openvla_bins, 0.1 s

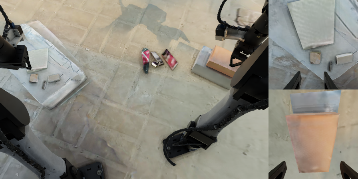R 378 -127 644, -2 39 92, 50 -79 35, 92. L -392 -79 613, -4 34 94, 100 -1 4, 40. Camera 697, 2 -38 -92

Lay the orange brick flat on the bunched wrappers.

128 128 128 128 128 128 255 128 127 120 132 126 129 112
